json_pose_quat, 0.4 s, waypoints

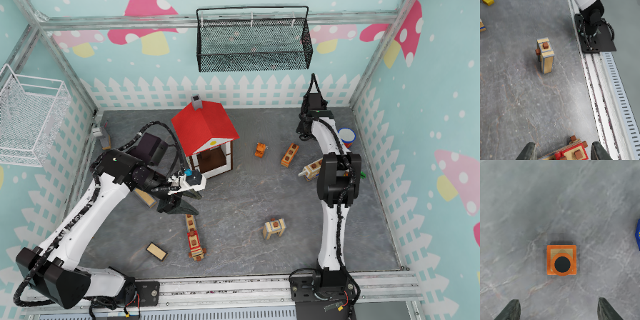R 564 -349 60, 42 -24 -88, -48 -87 1, 62. L 187 71 264, -19 -74 -65, -98 12 15, 43. Camera -105 -27 986, 51 -3 -86, -3 -100 2
{"right": {"position": [0.564, -0.349, 0.060], "rotation": [0.068, 0.938, -0.241, 0.239], "gripper": 0.062}, "left": {"position": [0.187, 0.071, 0.264], "rotation": [0.356, 0.626, -0.657, 0.223], "gripper": 0.043}}

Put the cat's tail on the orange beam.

{"right": {"position": [0.589, -0.367, 0.019], "rotation": [0.063, 0.937, -0.246, 0.241], "gripper": 0.064}, "left": {"rotation": [0.356, 0.625, -0.658, 0.223]}}
